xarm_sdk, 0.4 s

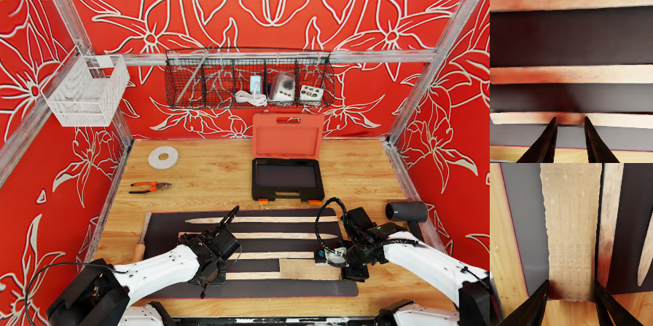R 171 -215 31, 5 18 -98, 100 -5 4, 58. L 155 182 20, 17 4 -98, 0 -100 -4, 37. Camera -124 69 875, 65 0 -76, -1 -100 -1
right.set_servo_cartesian([171.1, -214.9, 30.8, 177.7, -10.6, 87.3])
right.set_gripper_position(509)
left.set_servo_cartesian([155.2, 181.6, 19.9, -177.5, -10.0, -0.5])
left.set_gripper_position(325)

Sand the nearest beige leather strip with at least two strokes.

right.set_servo_cartesian([158.2, -270.0, 23.2, 180.1, -9.9, 89.6])
right.set_gripper_position(373)
left.set_servo_cartesian([159.0, 177.0, 10.9, -178.7, -11.0, -0.3])
left.set_gripper_position(327)
